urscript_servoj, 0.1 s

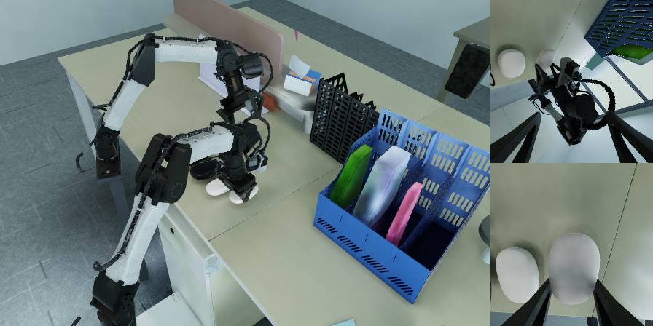R joints 39 134 113 -61 2 14, 382 -10 47, 12 5 -99, 41 -91 0, 55. L joints -5 126 118 -71 61 -59, 439 121 215, 0 -88 -48, 74 -32 59, 93. Camera 159 -808 911, 21 71 -67, 96 -29 0
servoj([0.6760, 2.3464, 1.9771, -1.0720, 0.0348, 0.2528]) # right
rq_move(105) # right
servoj([-0.0924, 2.2017, 2.0547, -1.2410, 1.0625, -1.0370]) # left
rq_move(3) # left

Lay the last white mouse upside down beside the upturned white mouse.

servoj([0.6659, 2.3523, 1.9327, -1.1268, -0.0055, 0.2833]) # right
rq_move(216) # right
servoj([-0.0900, 2.2175, 2.0628, -1.2635, 1.0379, -1.0047]) # left
rq_move(0) # left
